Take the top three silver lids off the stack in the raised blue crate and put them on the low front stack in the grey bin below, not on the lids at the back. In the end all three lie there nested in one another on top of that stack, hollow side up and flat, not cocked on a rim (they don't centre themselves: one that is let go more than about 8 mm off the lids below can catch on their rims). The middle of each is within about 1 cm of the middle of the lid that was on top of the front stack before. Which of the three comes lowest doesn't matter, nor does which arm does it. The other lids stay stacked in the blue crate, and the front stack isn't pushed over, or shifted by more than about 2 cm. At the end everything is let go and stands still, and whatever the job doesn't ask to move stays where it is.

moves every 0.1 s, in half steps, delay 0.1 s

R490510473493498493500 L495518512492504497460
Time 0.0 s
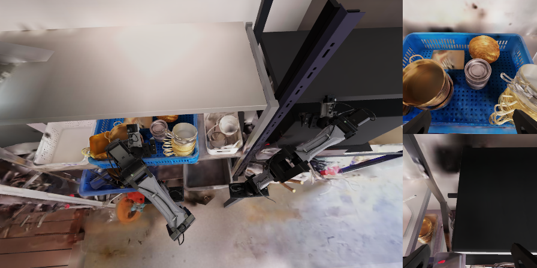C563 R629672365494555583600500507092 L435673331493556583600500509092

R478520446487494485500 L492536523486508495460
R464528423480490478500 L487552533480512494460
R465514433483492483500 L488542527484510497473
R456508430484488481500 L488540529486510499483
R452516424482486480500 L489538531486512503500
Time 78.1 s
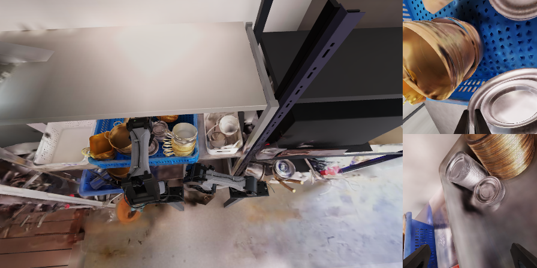C563 R497806333480556580574563475092 L421702338459590511587543477007

R493436463499476466500 L532516446488504475500
R497432468498476470500 L536518453490504473500
R499426468498476470500 L538516457490504471500
R501420468498476472500 L540516457492504471500
R492412471498474476500 L541514459492504471500
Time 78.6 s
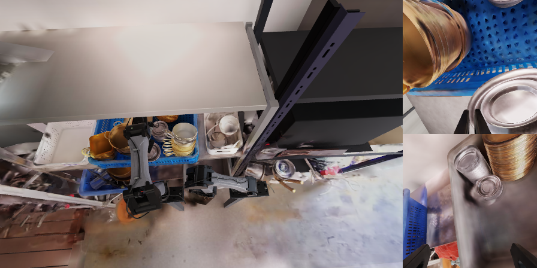C563 R497793325476561575587548489092 L424703330467594510591535478007

R494410475496474476500 L545514462494504471500
R502412480496476476500 L545514464492504471500
R499408484496476480500 L549512464494502469500
R501408486497476482500 L551510468494502469500
R505418490497478482500 L549512470494502469500
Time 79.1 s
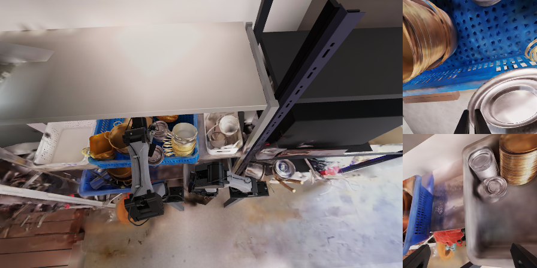C563 R494776320470565570592540502092 L430703326476596513594526477007

R505416492499478486500 L550512472496500470500
R501414492499476490500 L554512472497500468500
R505418492499478492500 L552510474496500470500
R501414492500478496500 L554508478496500470500
R500414494502478498500 L556510480494500469500
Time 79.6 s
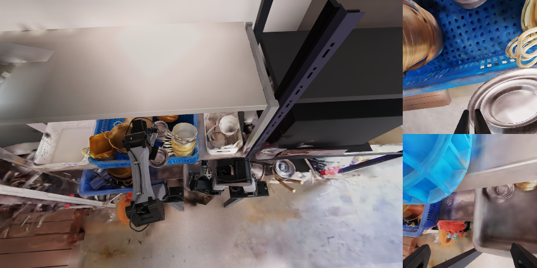C563 R493760318461566564591539516092 L435703323486598515596518478007

R502414494502478500500 L558510483494502469500
R500410494504476502500 L558508483495502467500
R498410494506476504500 L558508481495502467500
R498408494505476506500 L558506481495502467500
R504438496504482502500 L549506484494502473500
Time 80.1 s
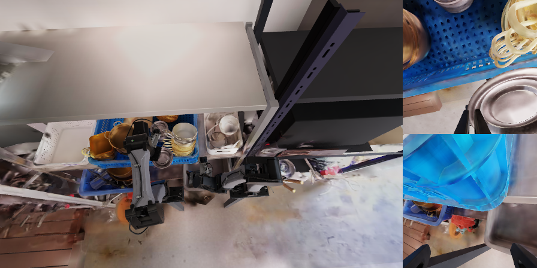C563 R490743315447561559585544530092 L441703321496598517597508479007

R506438497506482504500 L549506486494504473500
R507432493505480506500 L551506486494504471500
R503410492507478513500 L557508485494504469500
R500426496505484512500 L549506486494502473500
R502426494505482512500 L551504486494502471500
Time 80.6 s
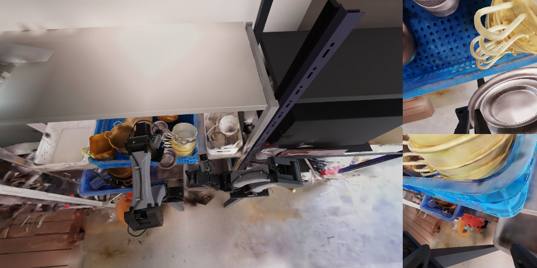C563 R489729314435555553576549542092 L446703321504598519597501477007

R505424490505480512500 L551504486494502471500
R505404488506476521500 L555504484494504469500
R505390486508474525500 L559502487495504467500
R507396485508474525500 L559502489495504467500
R507404483508476523500 L557502489495504467500
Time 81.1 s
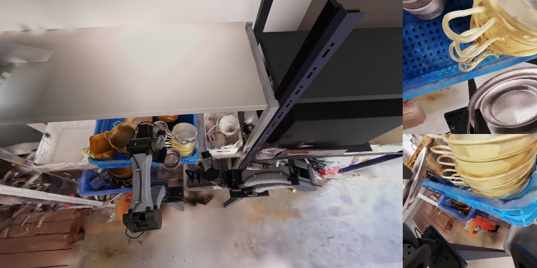C563 R489716312424545546565554553092 L452704320513597520597492477007

R505424486507482519500 L547502490494504471500
R505428488507484517500 L543498491496502474500
R505430490507486517500 L541498493496504476500
R507424493505488518500 L541498493496504478500
R505422492504488520500 L539498493496504478500
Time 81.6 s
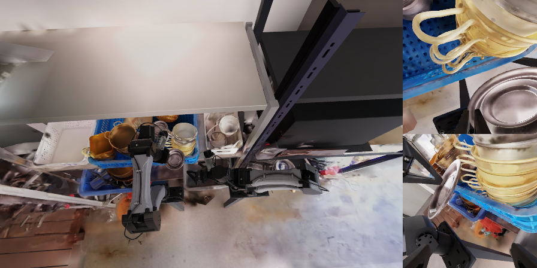C563 R490708309417539540555556562092 L456704319520596519596485476007

R504426494504490520500 L537498493496504480500
R504428494504492520500 L533498493496504480500
R504430496504492520500 L533500495496504480500
R504430496502492520500 L533500495496504480500
R504428496502494520500 L533498495496504480500
